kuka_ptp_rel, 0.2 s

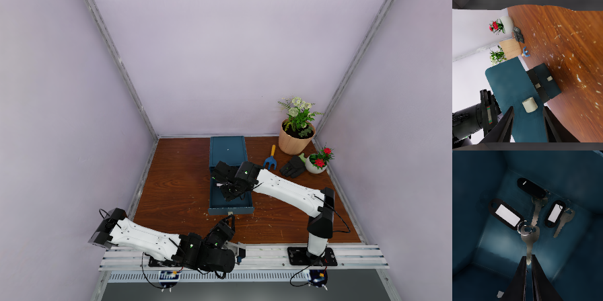R joints 65 107 110 -76 12 35, 215 45 199, 29 14 -95, 46 -89 1, 7. L joints -102 58 38 -30 -64 64, 102 55 184, 82 -46 -35, -10 47 -87, 46. Camera -115 65 867, 65 0 -76, 0 -100 -1

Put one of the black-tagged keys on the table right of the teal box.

R: PTP_REL {A1 -0.02, A2 0.04, A3 0.21, A4 -0.19, A5 -0.01, A6 -0.01}
R: GRIP(2.7)
L: GRIP(46.6)
